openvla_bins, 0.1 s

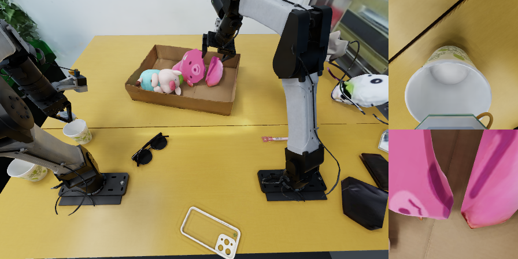R 78 -295 715, -25 30 92, 97 11 23, 83. L -413 -43 555, 0 60 80, 80 48 -36, 44. Camera 551, 0 -60 -80

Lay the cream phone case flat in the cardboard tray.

123 134 121 128 126 123 226 128 128 128 128 128 128 90
